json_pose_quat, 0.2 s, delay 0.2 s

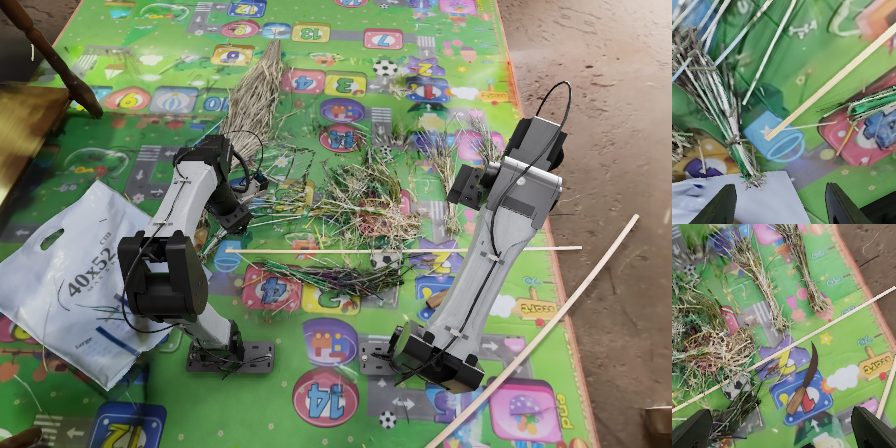R 240 -323 339, 46 -23 -86, -45 -89 -1, 92. L 294 206 136, 1 0 -100, -70 -71 -1, 58. Camera -117 -45 915, 47 0 -88, 1 -100 0
{"right": {"position": [0.240, -0.323, 0.339], "rotation": [0.059, 0.937, -0.225, 0.260], "gripper": 0.092}, "left": {"position": [0.294, 0.206, 0.136], "rotation": [0.003, -0.925, 0.381, -0.006], "gripper": 0.058}}

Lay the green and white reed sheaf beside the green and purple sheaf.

{"right": {"rotation": [0.059, 0.937, -0.225, 0.261]}, "left": {"position": [0.313, 0.260, 0.118], "rotation": [-0.003, -0.959, 0.284, 0.010], "gripper": 0.057}}
